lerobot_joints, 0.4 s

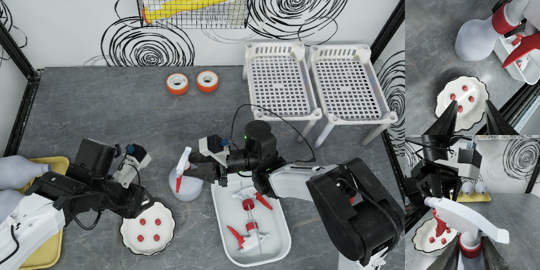R joints 26 115 53 47 -67 -14, 320 30 148, -8 99 -10, 100 8 -1, 31. L joints -23 76 51 -42 23 -1, 246 129 136, 20 -50 -84, -48 -80 36, 39. Camera 6 1 845, 50 -1 -87, -2 -100 0
{"right_j1.pos": 26.0, "right_j2.pos": 115.0, "right_j3.pos": 52.9, "right_j4.pos": 47.1, "right_j5.pos": -66.8, "right_j6.pos": -14.3, "right_grip.pos": 35, "left_j1.pos": -22.7, "left_j2.pos": 76.0, "left_j3.pos": 51.2, "left_j4.pos": -41.6, "left_j5.pos": 22.9, "left_j6.pos": -1.3, "left_grip.pos": 43}

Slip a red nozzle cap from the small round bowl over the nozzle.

{"right_j1.pos": 26.0, "right_j2.pos": 115.0, "right_j3.pos": 52.9, "right_j4.pos": 47.1, "right_j5.pos": -66.8, "right_j6.pos": -14.3, "right_grip.pos": 28, "left_j1.pos": -30.2, "left_j2.pos": 92.1, "left_j3.pos": 63.9, "left_j4.pos": -68.6, "left_j5.pos": 10.3, "left_j6.pos": -34.4, "left_grip.pos": 34}
